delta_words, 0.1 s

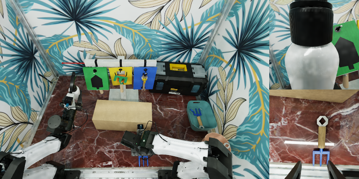R 45 802 231, -4 97 23, 100 2 5, 48. L -290 596 454, 13 -30 94, 97 26 -5, 42. Camera 896, 1 78 62, 100 -2 0

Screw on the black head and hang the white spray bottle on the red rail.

R right 15 down 19 near 4 tipaway 2 cw 1 tipright 5 open 1 L left 7 down 11 away 6 tipnear 1 cw 2 tipright 6 close 11
